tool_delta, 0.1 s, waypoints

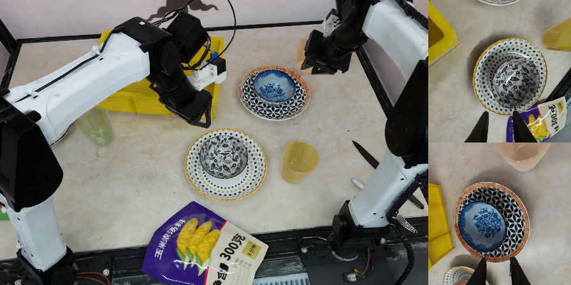R 238 558 547, -24 92 31, 92 31 -22, 26. L -28 558 388, 37 93 0, 70 -28 -66, 26. Camera 715, 0 86 51, 100 0 0

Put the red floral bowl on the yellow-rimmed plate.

R499500500499499500501 L498499503499499500501
